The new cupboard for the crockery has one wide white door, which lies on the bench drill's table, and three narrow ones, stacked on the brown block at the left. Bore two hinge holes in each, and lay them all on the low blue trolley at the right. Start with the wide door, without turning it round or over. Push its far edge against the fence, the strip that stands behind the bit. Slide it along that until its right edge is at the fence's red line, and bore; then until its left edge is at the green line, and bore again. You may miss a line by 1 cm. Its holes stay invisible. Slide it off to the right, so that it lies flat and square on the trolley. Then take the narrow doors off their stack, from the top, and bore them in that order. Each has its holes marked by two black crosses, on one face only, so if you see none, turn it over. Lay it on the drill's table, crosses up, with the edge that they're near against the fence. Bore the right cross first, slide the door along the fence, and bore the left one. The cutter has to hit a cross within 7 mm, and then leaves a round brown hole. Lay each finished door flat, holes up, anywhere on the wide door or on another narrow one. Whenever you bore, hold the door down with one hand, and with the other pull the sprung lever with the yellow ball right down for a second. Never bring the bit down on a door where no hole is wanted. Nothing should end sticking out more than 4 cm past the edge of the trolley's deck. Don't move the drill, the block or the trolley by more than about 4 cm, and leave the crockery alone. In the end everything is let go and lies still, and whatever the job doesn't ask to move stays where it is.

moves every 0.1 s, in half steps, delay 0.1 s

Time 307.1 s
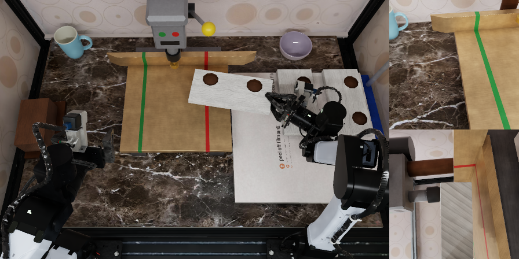C568 R553696352423503564499600493018 L438675319508543590600499491091

R602464425492592496490
R615486435487602493490
R623500439486608489490
R632488444496612488490
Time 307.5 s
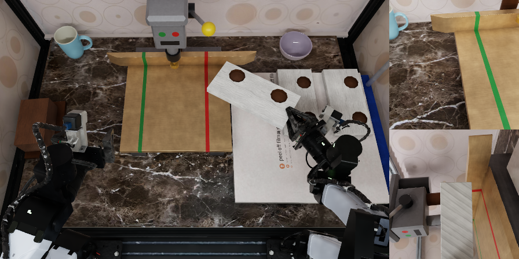C568 R565688337455507589500600491018 L438675319508543590600499491091

R635472444503616487490
R612484463502610490490
R590498478499606496490
R562536501489594496490
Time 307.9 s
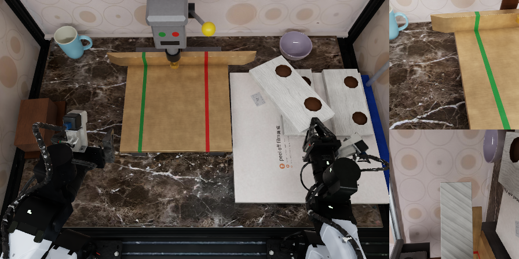C568 R580684329504511599504599489018 L438675319508543590600499491091

R547556513483586498490
R539534520490570498490
R529492526507558499490
R529484517517544502490
